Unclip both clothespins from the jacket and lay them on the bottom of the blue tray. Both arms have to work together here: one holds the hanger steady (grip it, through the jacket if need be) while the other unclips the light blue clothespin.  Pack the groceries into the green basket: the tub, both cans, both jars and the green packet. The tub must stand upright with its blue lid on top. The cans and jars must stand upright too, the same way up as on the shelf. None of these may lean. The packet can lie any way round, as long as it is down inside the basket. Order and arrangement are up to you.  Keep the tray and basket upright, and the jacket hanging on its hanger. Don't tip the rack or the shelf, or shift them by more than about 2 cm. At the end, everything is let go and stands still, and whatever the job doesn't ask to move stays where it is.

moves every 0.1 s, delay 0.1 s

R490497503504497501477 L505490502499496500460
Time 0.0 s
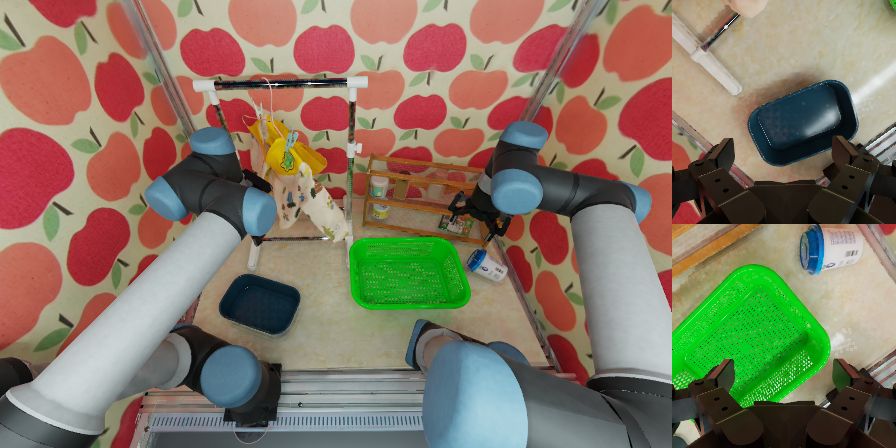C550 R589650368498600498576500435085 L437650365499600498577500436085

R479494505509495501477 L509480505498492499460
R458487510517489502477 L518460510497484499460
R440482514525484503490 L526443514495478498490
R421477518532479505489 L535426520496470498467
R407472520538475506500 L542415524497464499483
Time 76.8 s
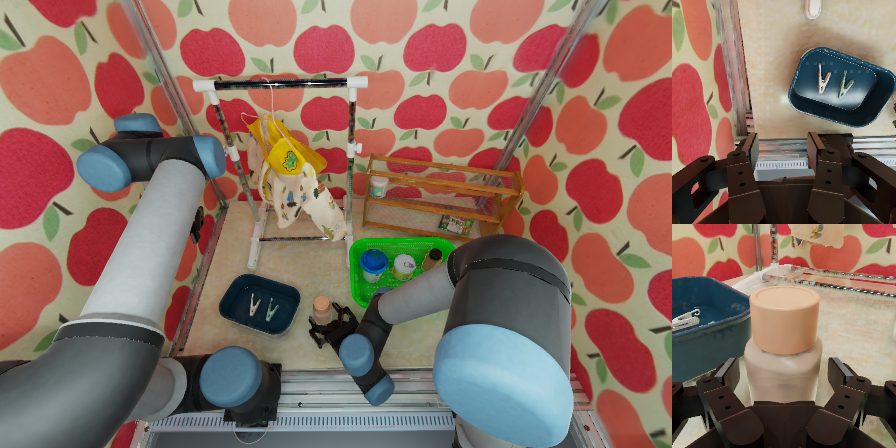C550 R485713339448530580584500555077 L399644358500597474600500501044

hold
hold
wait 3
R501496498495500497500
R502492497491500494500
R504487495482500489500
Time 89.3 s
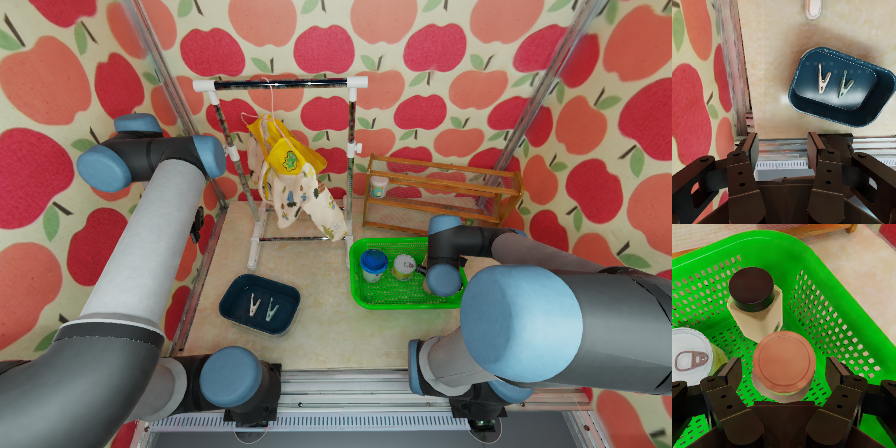C550 R581702363528582550587500450073 L399644358500597474600500501044

R490438505500507512500
R486446517499513522500
R482460530498519533500
R480472540497524540500
R479480545497526544500
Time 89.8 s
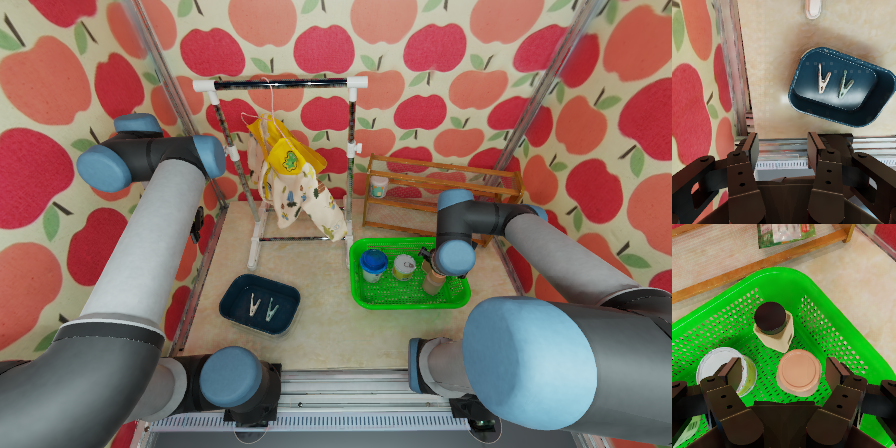C550 R577685366520586547581513443073 L399644358500597474600500501044

R479485549496527545500
R479487550496528546500
R479488551496528547500
R479489551496528547500
R479489552496528547500
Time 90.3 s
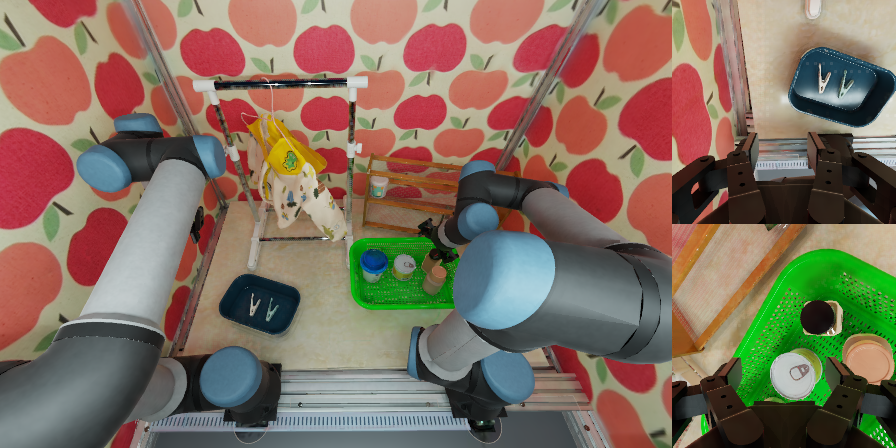C550 R570681380490590542549541423073 L399644358500597474600500501044

R479488552496528547500
R479488552496528547500
R480488552496528547500
R480488552496528547500
R480488552496528547500
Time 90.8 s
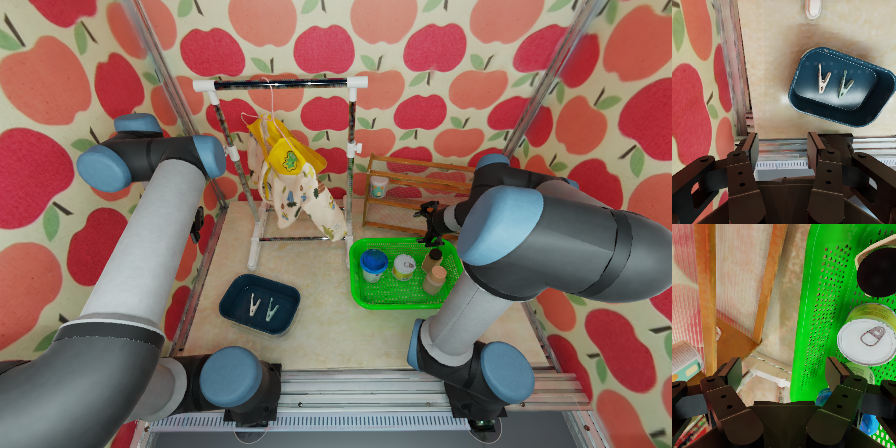C550 R564678396460579546501550414073 L399644358500597474600500501044

R481488553496528547500
R481487553496528547500
R481487552496527548500
R481488550496526546500
R482488548497525545500
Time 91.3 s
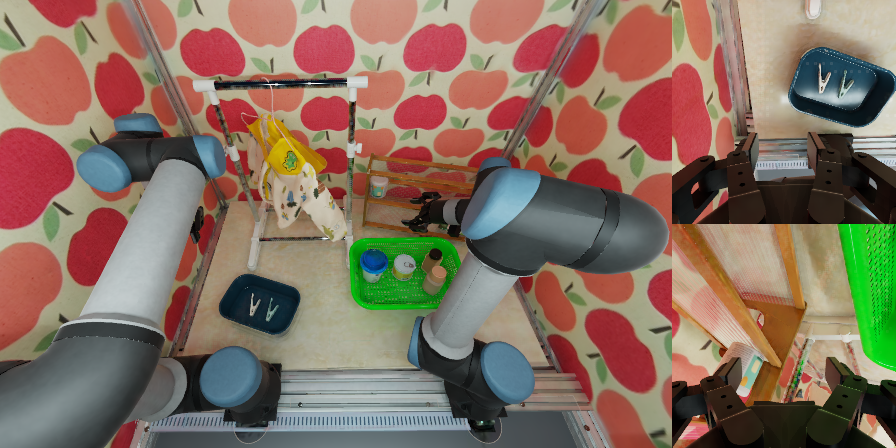C550 R558674412442557559453535419073 L399644358500597474600500501044

R483490543497522540500
R485491537497519535500
R487493529498515528500
R489493522498512522500
R492495514499508515500
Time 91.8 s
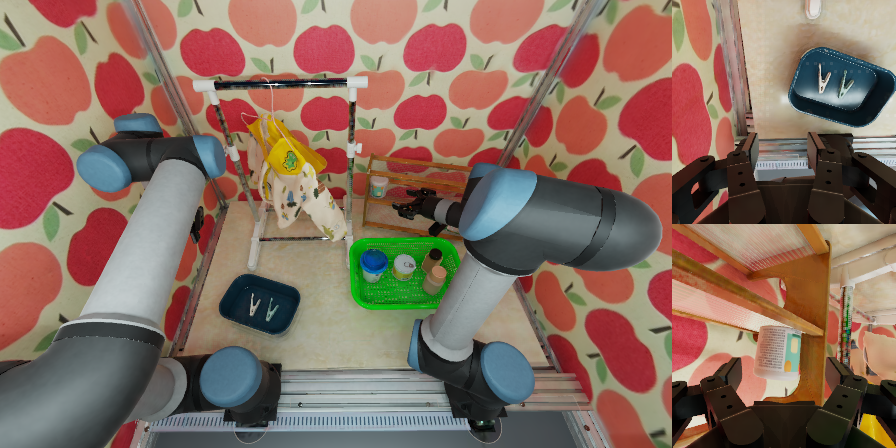C550 R553671425439535571427509433073 L399644358500597474600500501044

R495496508500505509500
R497498503500502505500
R498499501
hold
hold
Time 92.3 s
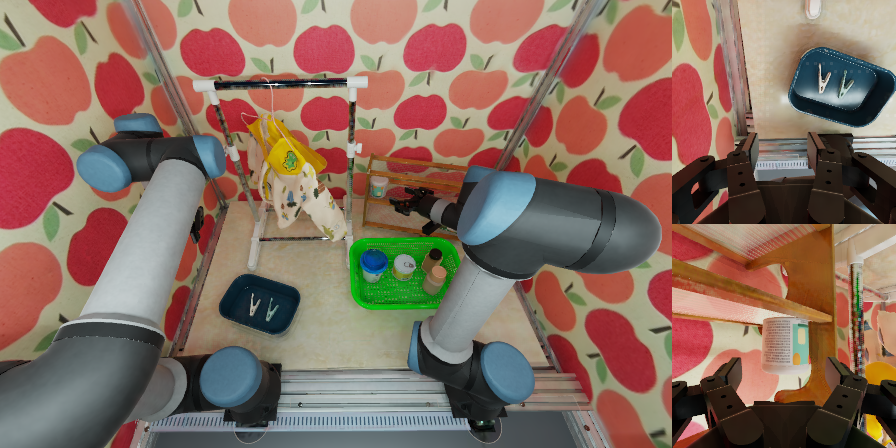C550 R552670428440529574423501437073 L399644358500597474600500501044

hold
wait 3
R492503507500501500500
R486505516500502500500
R478507526
R472508535500503500500
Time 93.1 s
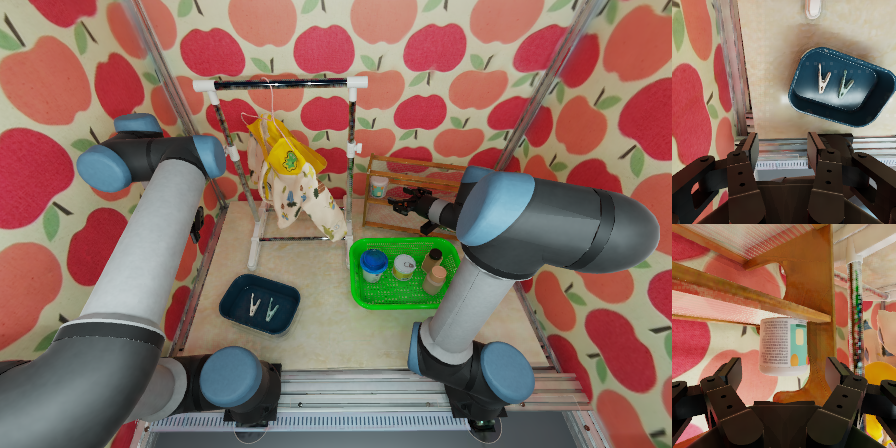C550 R550671429440529574422500437073 L399644358500597474600500501044

R471506538
R471505539
R475503534
R479501530
R483501525
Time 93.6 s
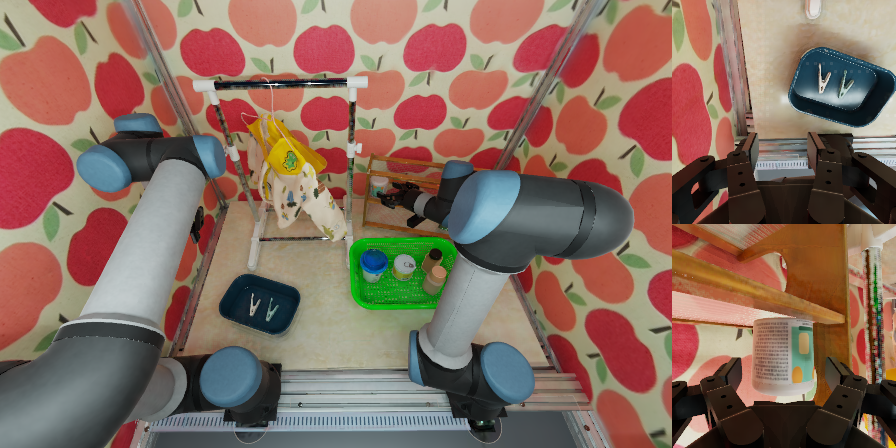C550 R542673439441529575421500438073 L399644358500597474600500501044

R485500523
R490500517
R494500512
R497500508
R499500505
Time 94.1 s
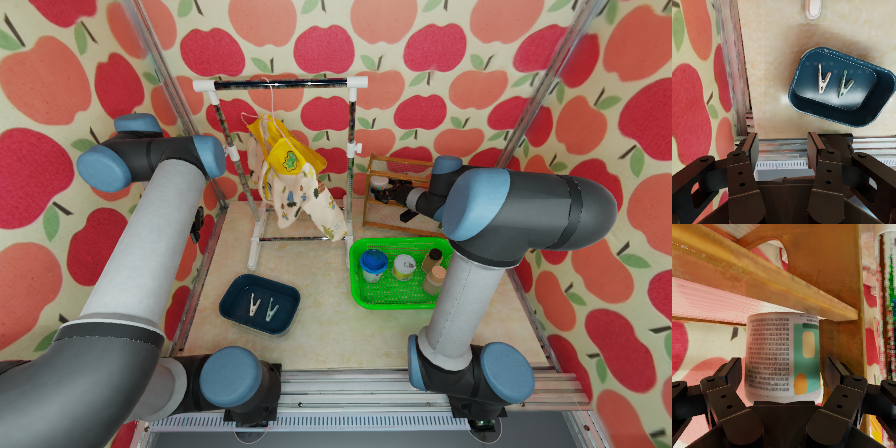C550 R537673445441529575421500439073 L399644358500597474600500501044

R500500503500500500460
R501500501500500500460
R501500500500500500460
hold
R501500499500500500460
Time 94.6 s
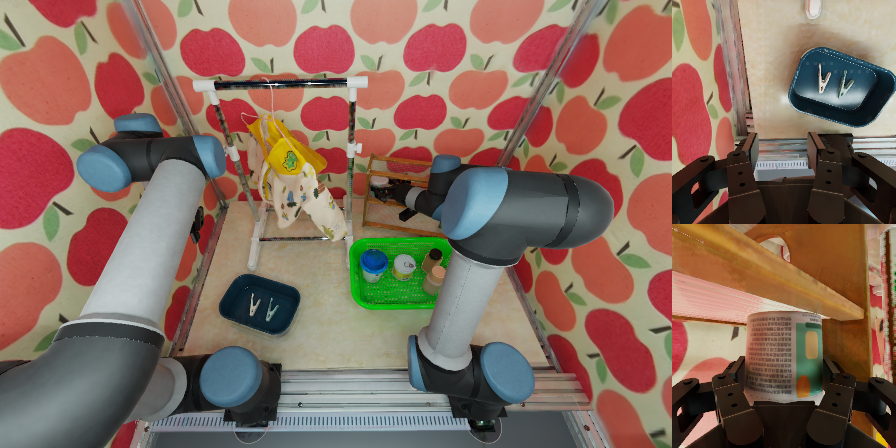C550 R537673446441529576421500439060 L399644358500597474600500501044

R501500499500500500460
R501500499500500500460
R501500499500500500460
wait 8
R501497499500501501490
R502494498501501502490
R503492496502502502490
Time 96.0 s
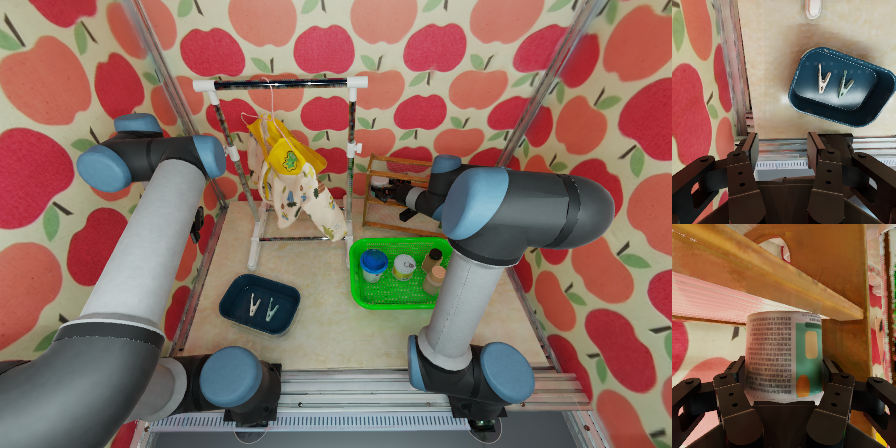C550 R537673446441529576421500439059 L399644358500597474600500501044

R504490495502502502490
R506490485501503501490
R507490475499504499490
R508491462498505498490
R509492452497505498490
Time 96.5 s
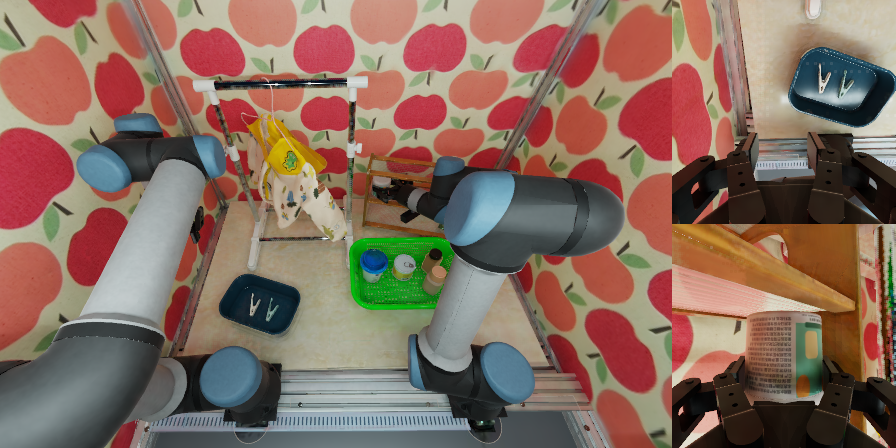C550 R539671442443528577419500441059 L399644358500597474600500501044

R508493441497505498490
R508494433497504498490
R503495424497504498490
R498496418498503498490
R489497410498502498490
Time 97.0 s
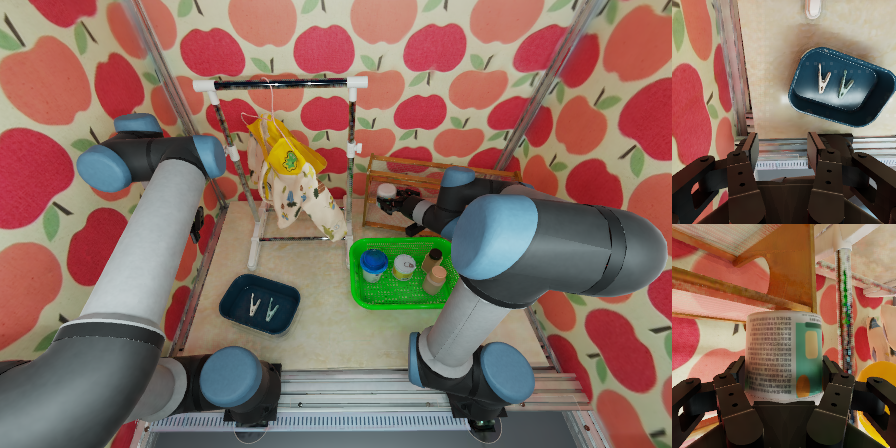C550 R541669424447531579417499445059 L399644358500597474600500501044

R482499404
R474501400498501499490
R468503397
R459507399498500499490
R451510401
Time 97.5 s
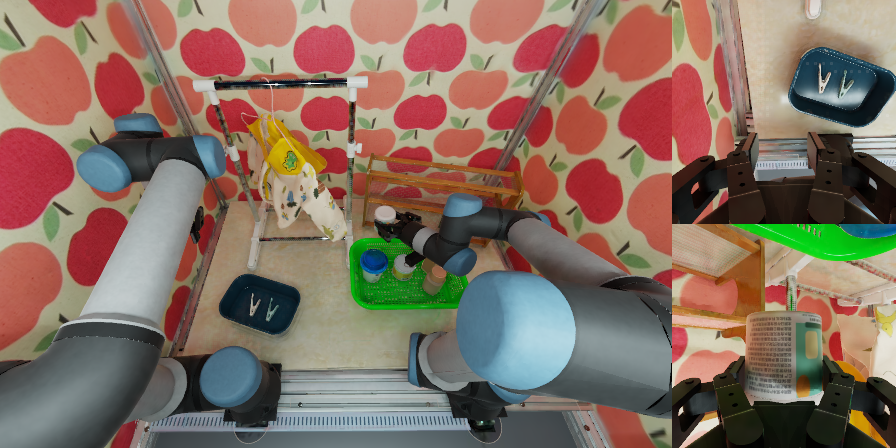C550 R536668398449533579416500446059 L399644358500597474600500501044

R443514406
R437517410498500499490
R431520415
R427522419
R424523422
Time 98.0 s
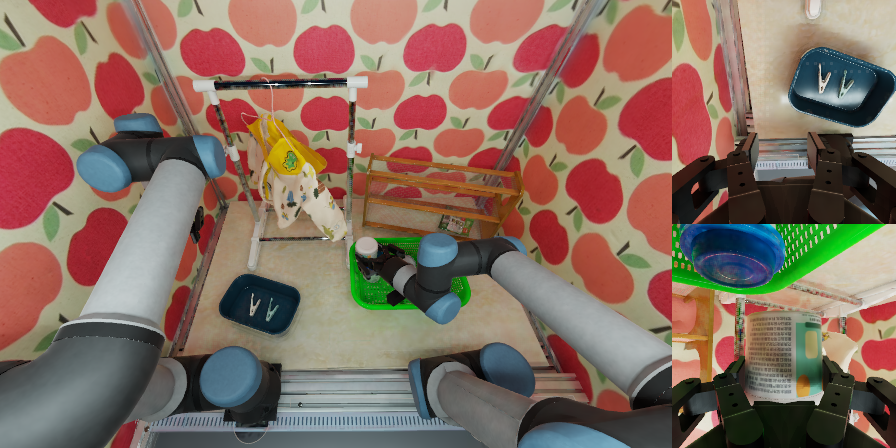C550 R518673367450536578416500446059 L399644358500597474600500501044

R421525424500500500490
R424530429
R427536434500500500490
R440549446
R452559457
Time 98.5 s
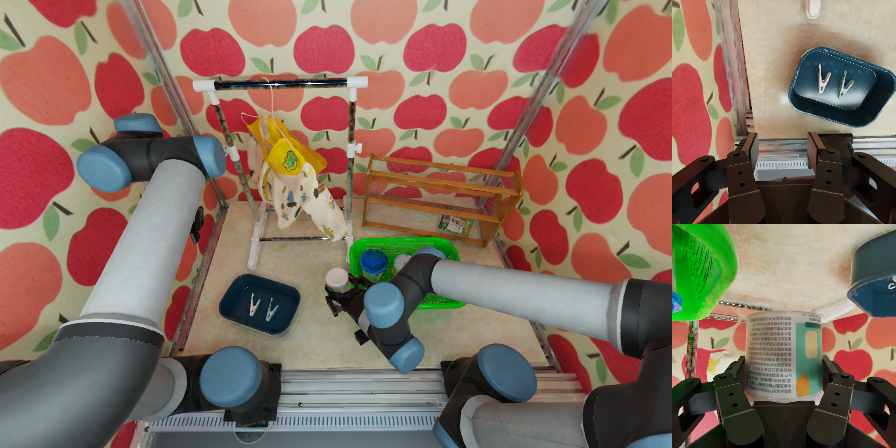C550 R496682346450537578416500446059 L399644358500597474600500501044

R466562470
R476561479
R485555487
R490550491
R494543495
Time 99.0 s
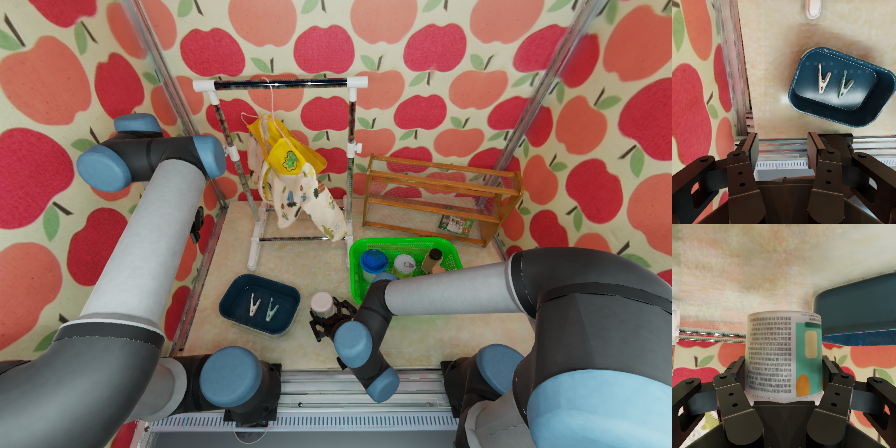C550 R486699337450537578416500446059 L399644358500597474600500501044

R496538497
R498527498
R498518498
R499510499
R499505499
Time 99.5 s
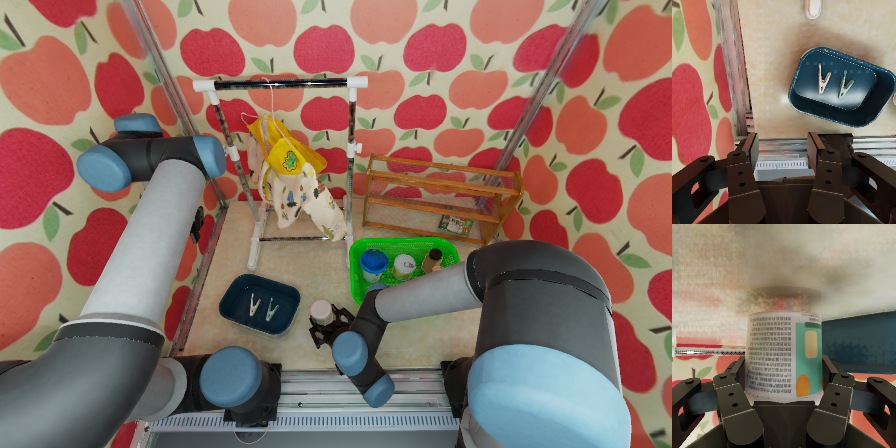C550 R485709336450537578416500446059 L399644358500597474600500501044

R499503499
R499502499
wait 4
R499502500
R499503500
R499503500
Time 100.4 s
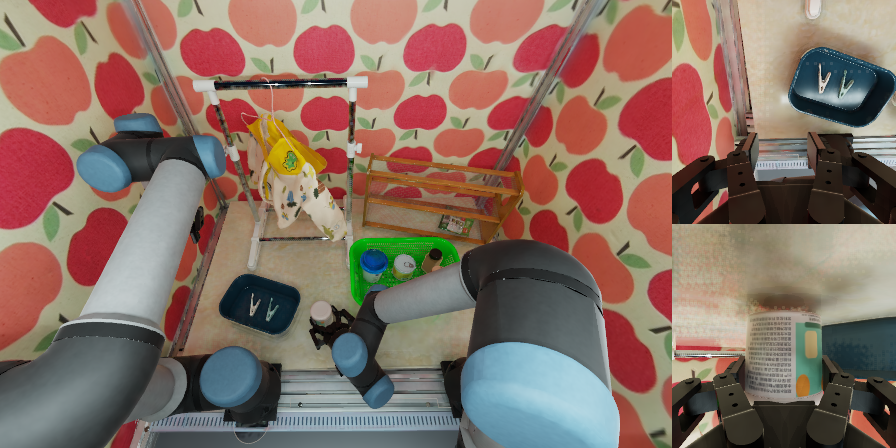C550 R485710336450537578416500446059 L399644358500597474600500501044

R499503500
R500503500
R500503500
R500503501
R500503501
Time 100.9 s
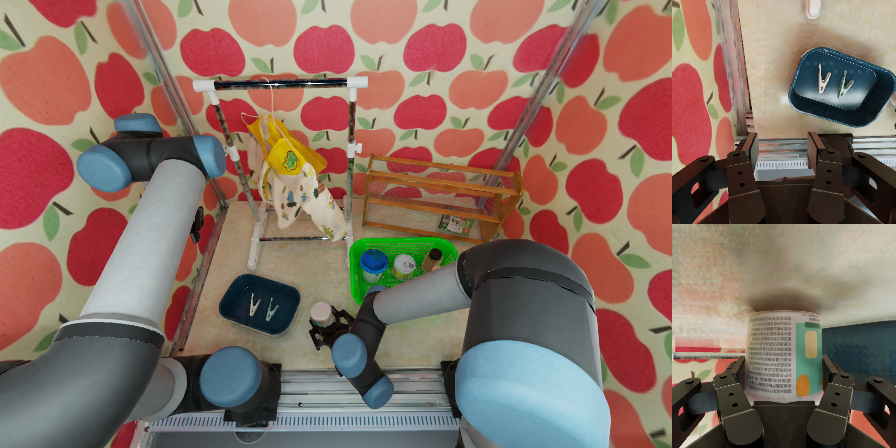C550 R485712336450537578416500446059 L399644358500597474600500501044

R500503500
R500503500
R500500500
hold
R500499500
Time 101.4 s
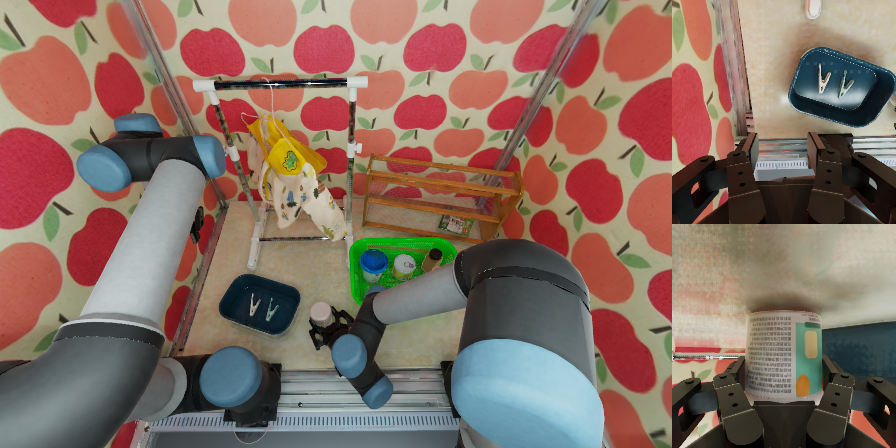C550 R484712336450537578416500446059 L399644358500597474600500501044

R500498500
R500497500
R500496500
R499496500
R499496501
R499497501500500501521
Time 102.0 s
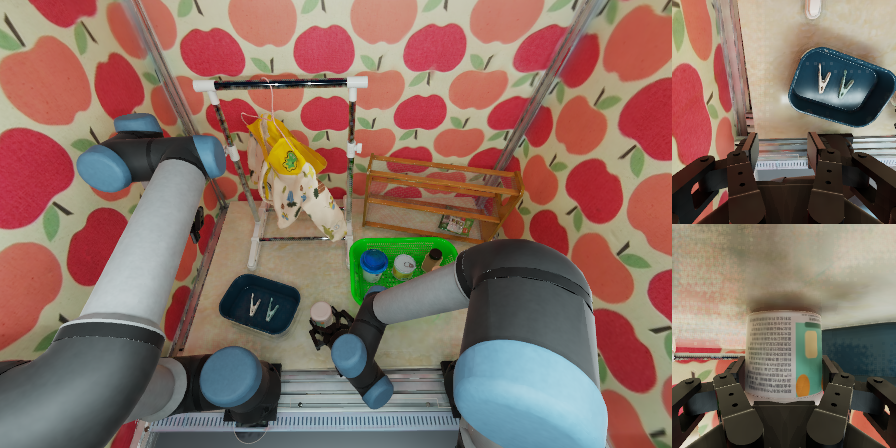C550 R485712336450537578416500446059 L399644358500597474600500501044

R498497501500500501521
R498497501500500501521
R499497501500500501521
R499497501501500501518
R499497501
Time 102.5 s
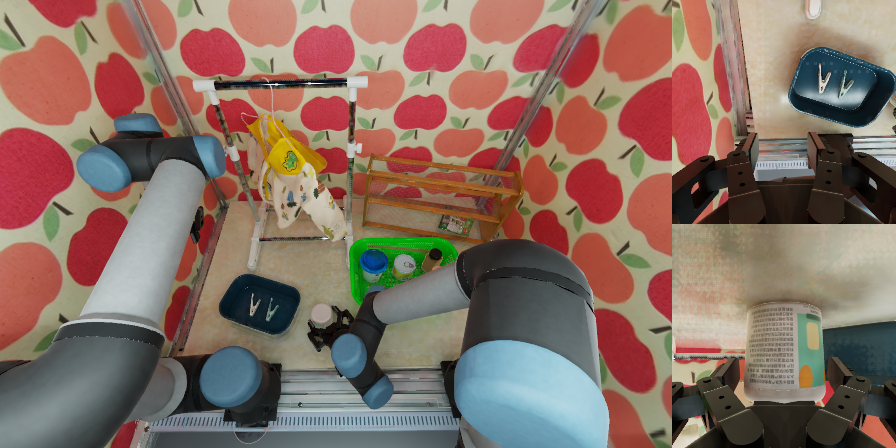C550 R485712336450537578416500446079 L399644358500597474600500501044

R499497501
R499498501
hold
hold
hold
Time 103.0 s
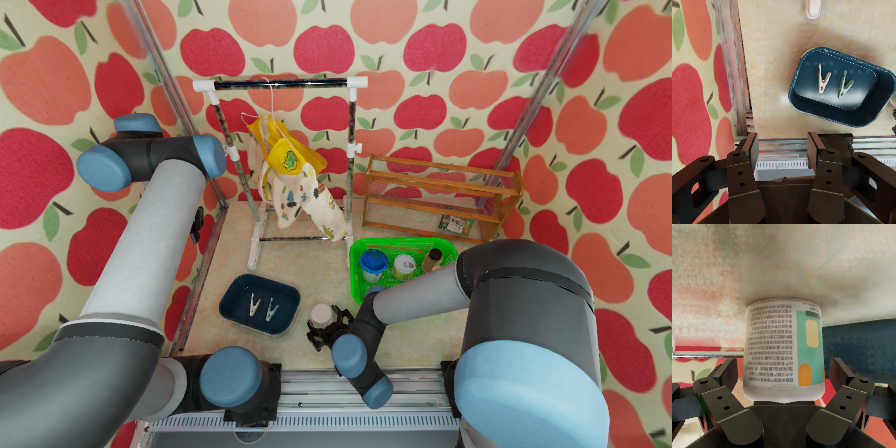C550 R484711336450536578416499446080 L399644358500597474600500501044

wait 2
R501501500496500497500
R501503500492500495500
R502506499485500490500
R502508499479499487500
R502509499472499482500
R503509499467499479500
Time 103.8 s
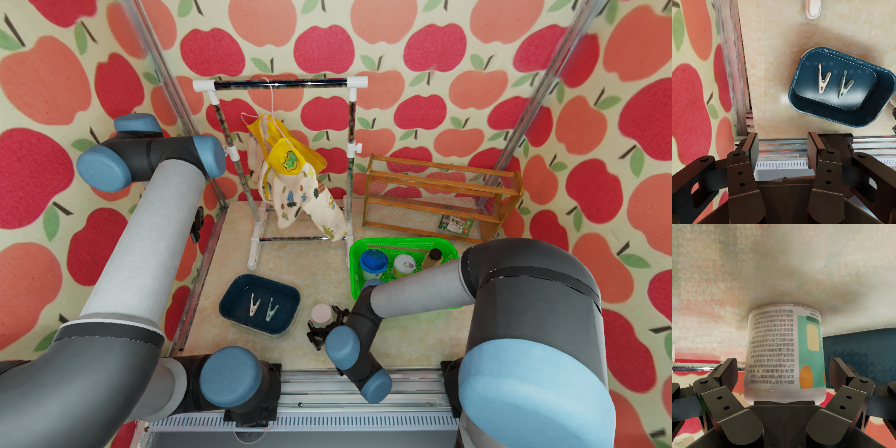C550 R485713335453548574416500446080 L399644358500597474600500501044

R502507499463500477500
R502505499461500476500
R502503499462501477500
R502502499464501477500
R501501499468501480500
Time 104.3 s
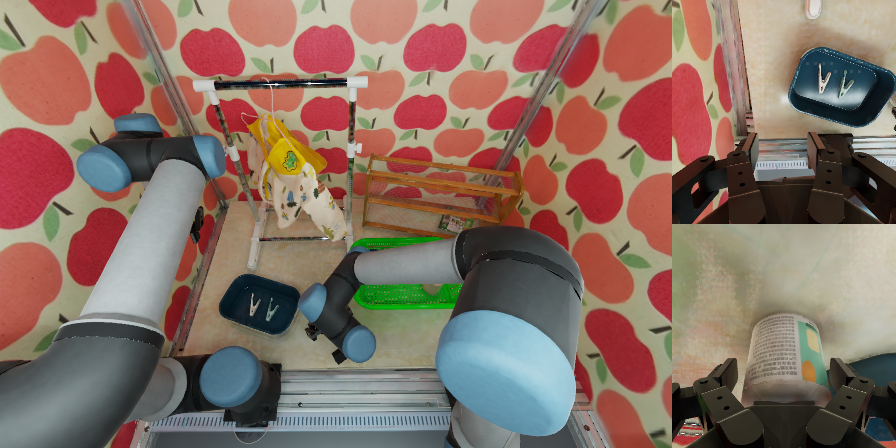C550 R485716335468581549417500445080 L399644358500597474600500501044

R501501499472501482500
R501500499478501486500
R500500500482501489500
R500500500488500493500
R500500501493500496500
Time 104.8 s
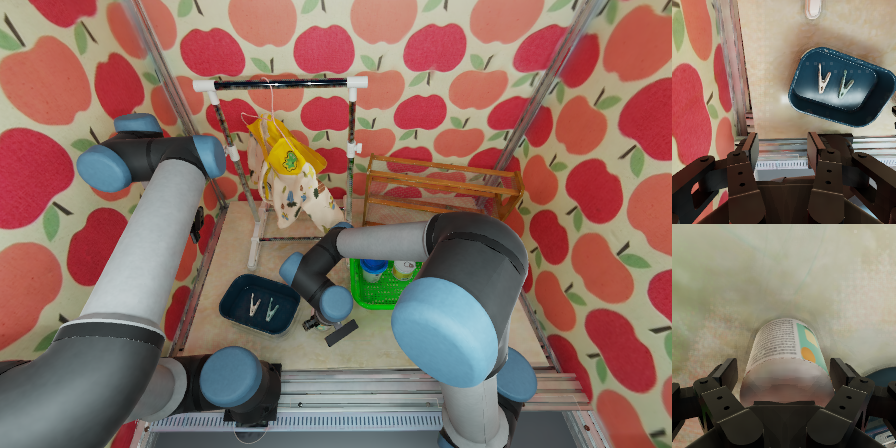C550 R486716335484595525416500445080 L399644358500597474600500501044

R500501501496500498500
hold
R500501501499500499460
R499501501499500500460
R499500501499500500460
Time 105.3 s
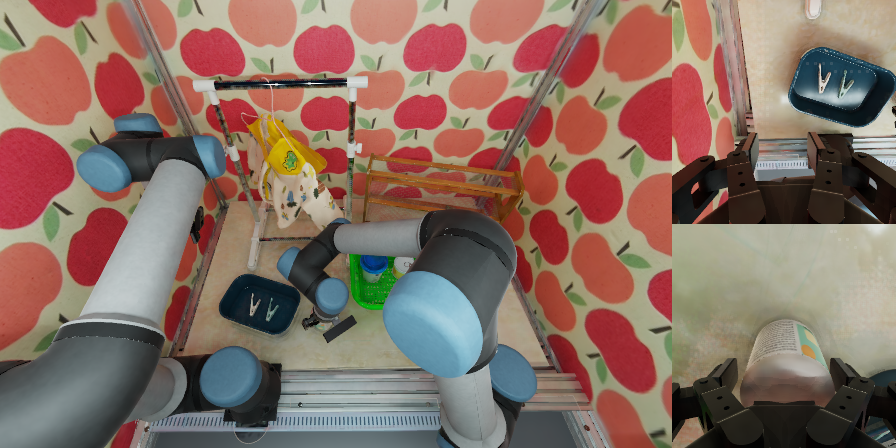C550 R486716335486597521416500445080 L399644358500597474600500501044

hold
R499500501500501500460
R500501501500501500460
R500501501500501500460
R500501501500500500460
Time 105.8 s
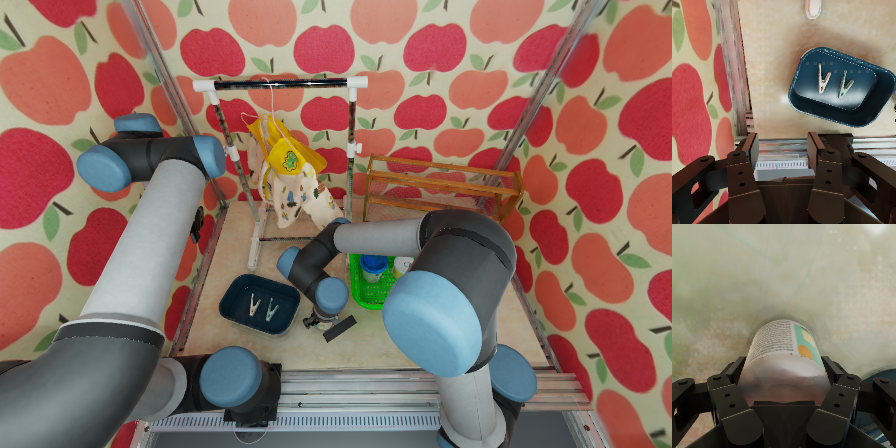C550 R486716335486597520416500445062 L399644358500597474600500501044

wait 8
R500489500
R500477500
R505462498500503500490
R510449496500505500490
R526438491500513500490
R541432486500520500490
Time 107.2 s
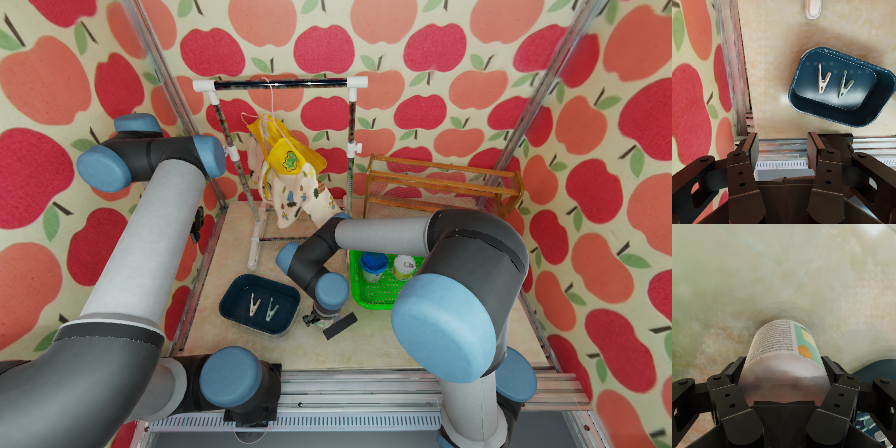C550 R487709334487597520415500447062 L399644358500597474600500501044

R559428483500528500490
R572427480500533500490
R586434488501537500490
R595441497501540500490
R601457514501541500490
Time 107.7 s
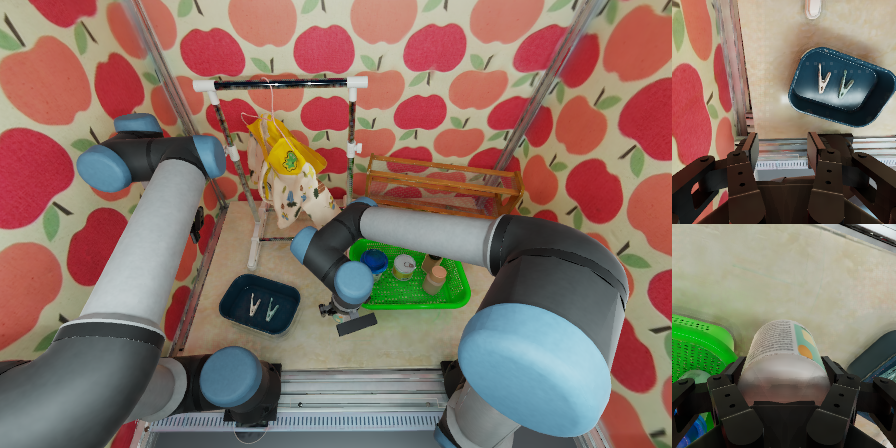C550 R504689330493597523404500473062 L399644358500597474600500501044

R604470528500540500490
R603484541500538500490
R602495551500536500490
R599503556500535500490
R597508560500533500490
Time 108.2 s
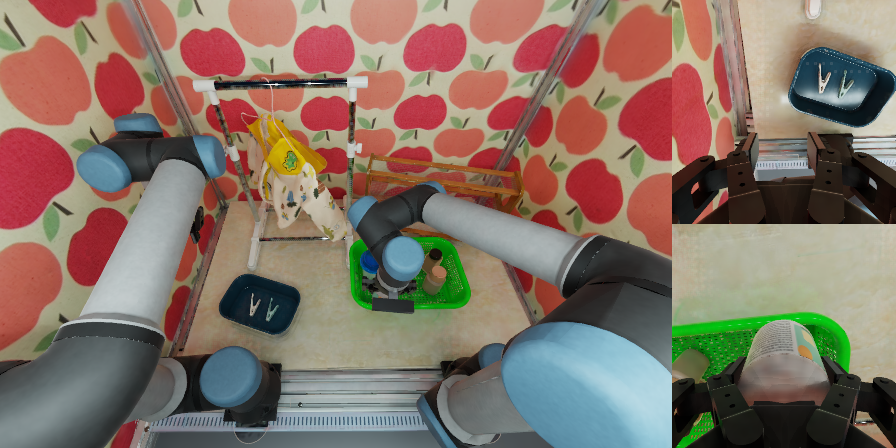C550 R535680340503597524401500513062 L399644358500597474600500501044

R585522554500529500490
R574534548500525500490
R552550534500517500490
R534562521500511500490
R519563511500506500490
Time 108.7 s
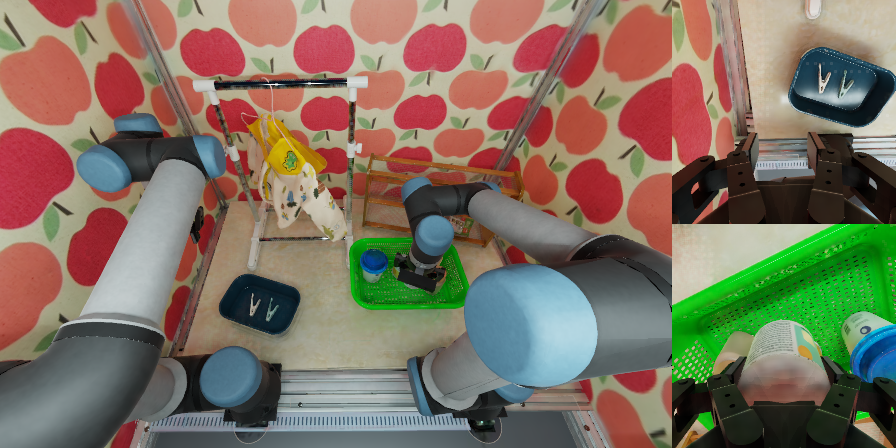C550 R558688356510597522409500541062 L399644358500597474600500501044

R510560505500503500490
R504553501
R502547500
R501541499
R500536499
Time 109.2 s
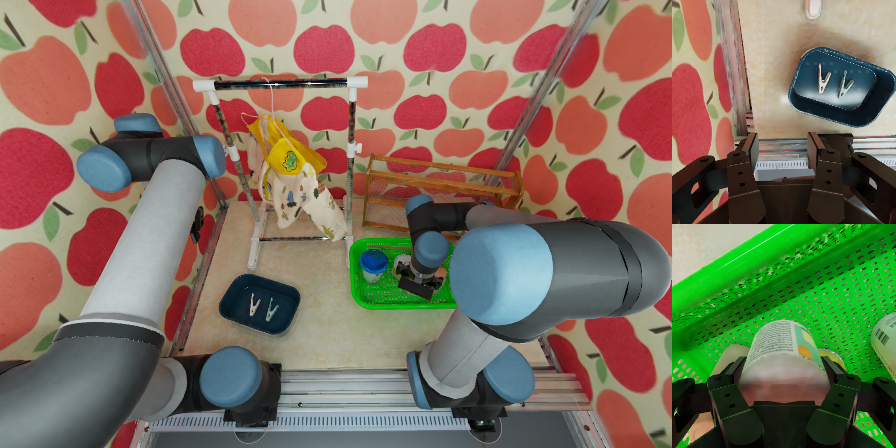C550 R562704358510597522410500544062 L399644358500597474600500501044

R500526499
R500517499
R500509498
R500504498
R500502499
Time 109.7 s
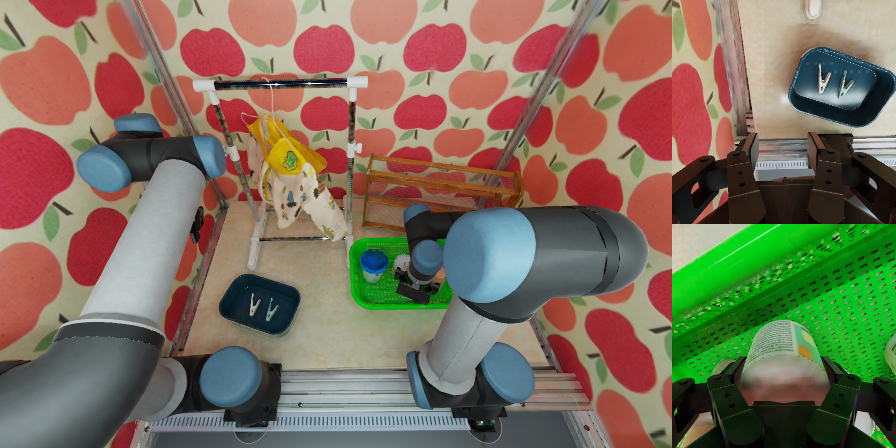C550 R562713358510597521410500544062 L399644358500597474600500501044

hold
hold
hold
R500498499
R500498499
R500498499
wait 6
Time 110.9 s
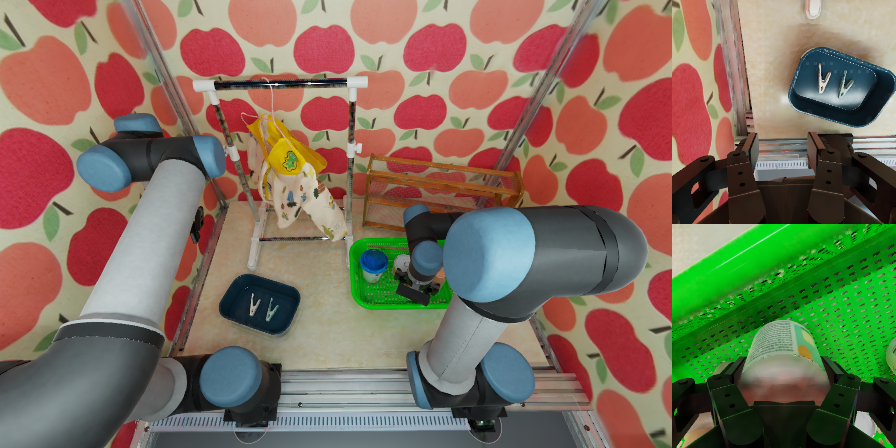C550 R562713358510597521410500544062 L399644358500597474600500501044

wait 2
R500501500
R500502500
R500503500
R500504500
R500504500
R500505500
R500505500
R500505500
R500505500
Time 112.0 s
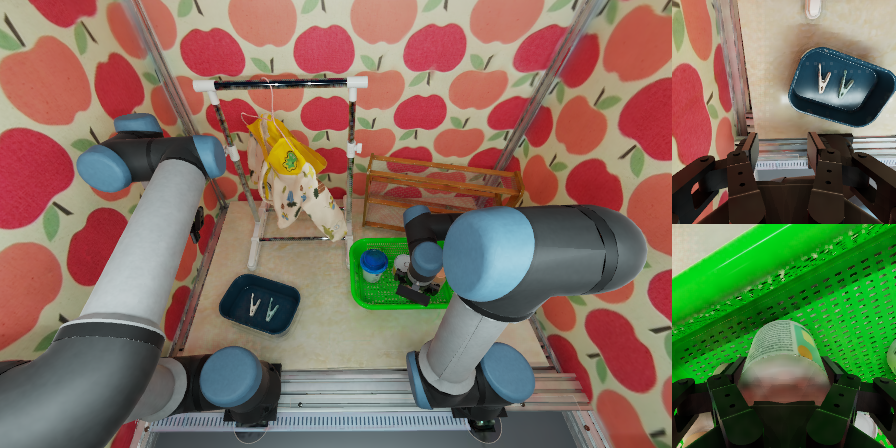C550 R562714358510597522410500544062 L399644358500597474600500501044

R500505500
R500505500
R500506500
R500506500
R500505500
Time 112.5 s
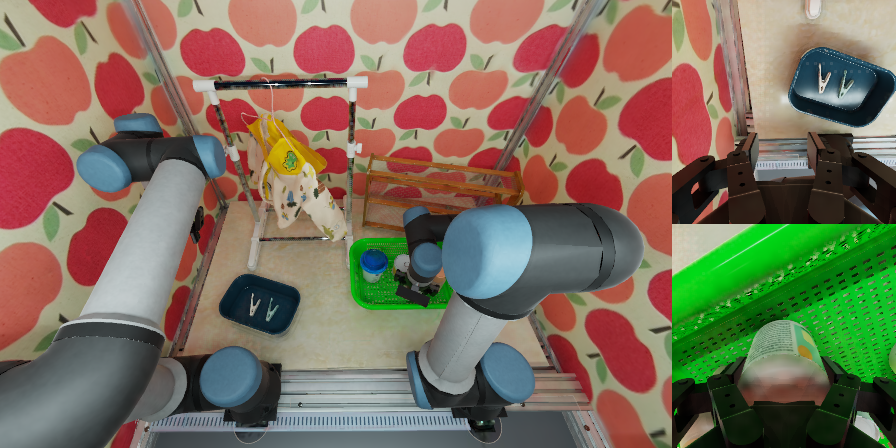C550 R562715358510597522410500544062 L399644358500597474600500501044

R500505500
R501505500
R500500500
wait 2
R500498500
R500497501
R500498501
R500498502
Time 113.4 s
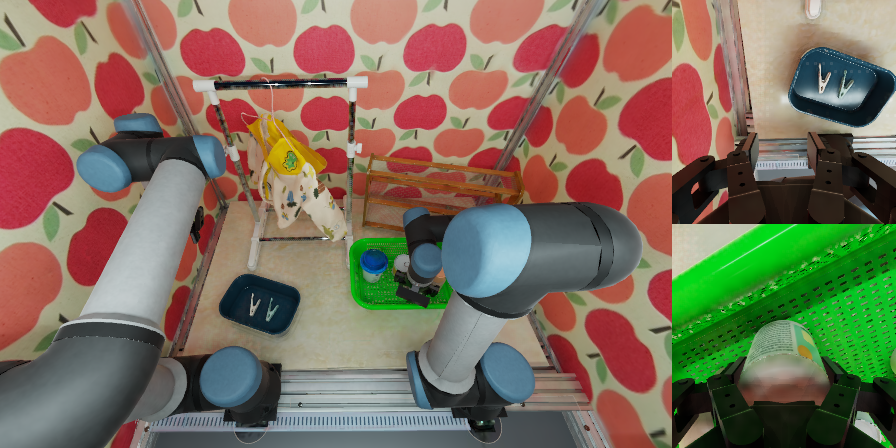C550 R562715358510597521410500544062 L399644358500597474600500501044

R500499502
R500499502
R500499502501500500514
R500499502501500500514
R500499502501500500514
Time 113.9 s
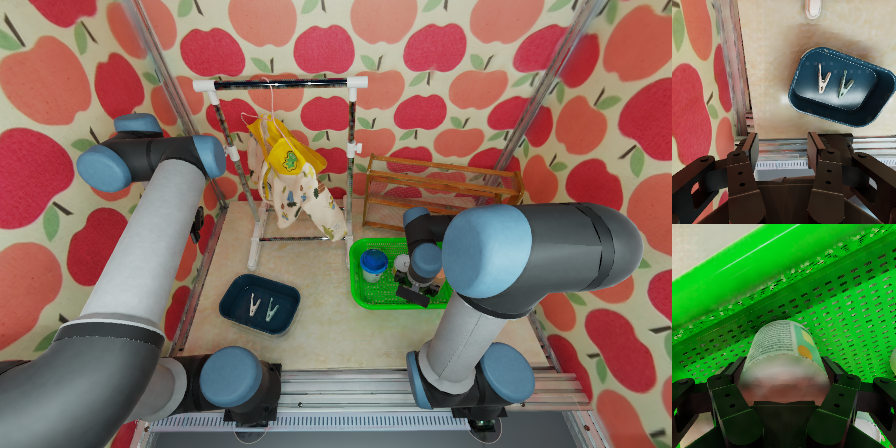C550 R562715358510597521410500544062 L399644358500597474600500501044

R500499502500500500514
R500500501500500500513
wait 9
R500490501
R500480500
R500465500
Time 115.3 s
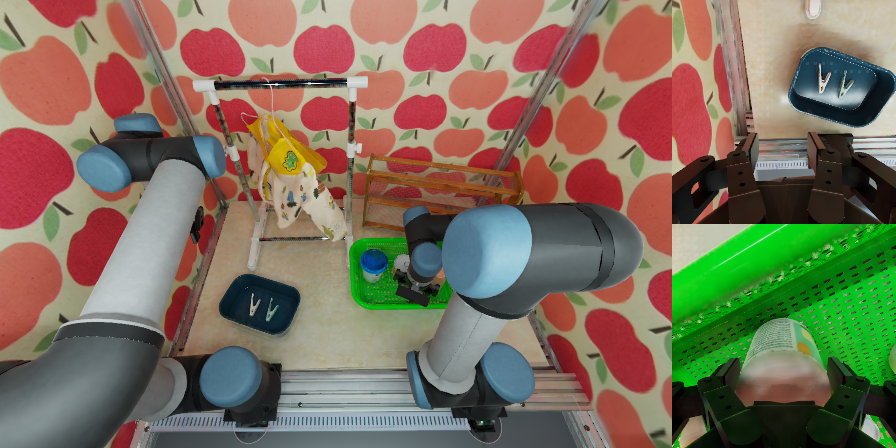C550 R562714358510597521410500544076 L399644358500597474600500501044

R500453500
R501439501501500500500
R503428502502500499500
R516423511510497497464
R529420521518495494464
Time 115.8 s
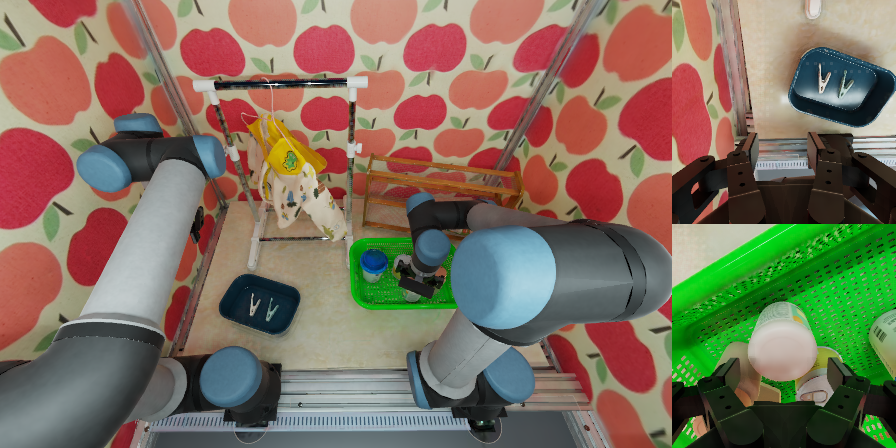C550 R562700359511597522410500544076 L399644358500597474600500501044

R548428534527492490464
R562435545535490487490
R575456554538490486476
R583475560538490485490
R586497562536491485500
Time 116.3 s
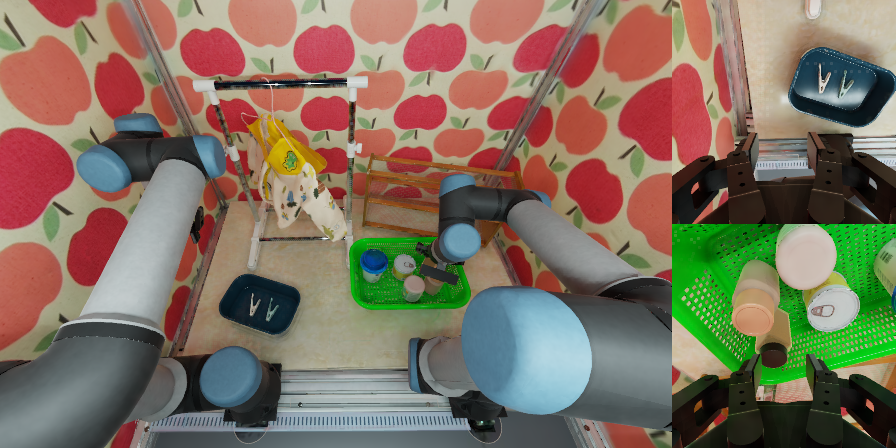C550 R576680370515586549407496536040 L399644358500597474600500501044

R588514562533492486500
R584525558530493487500
R580532555527494489500
R569532547522495490500
R560531541519496492500
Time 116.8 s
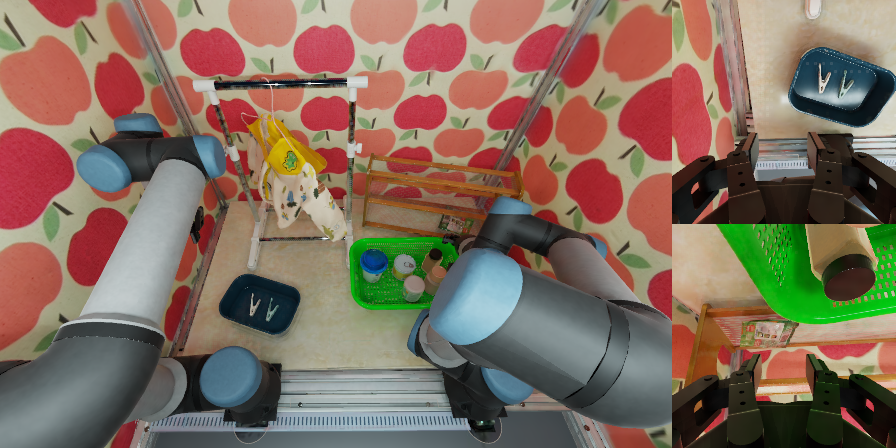C550 R602684389520562576404497527040 L399644358500597474600500501044

R547526531515497494500
R537521524512497495500
R524515515508498497500
R514510509504499498500
R507506504
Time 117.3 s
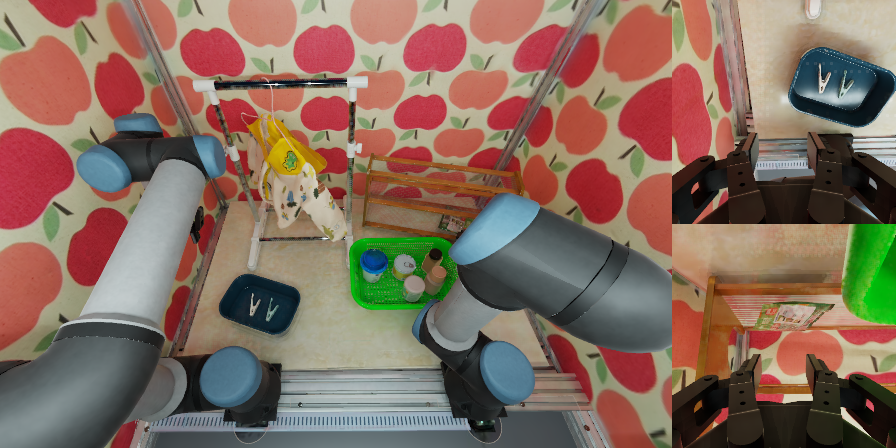C550 R616691399521548585403500524040 L399644358500597474600500501044

R502504501
R500502500
hold
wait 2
R509499498502498500500
R519498497505497500500
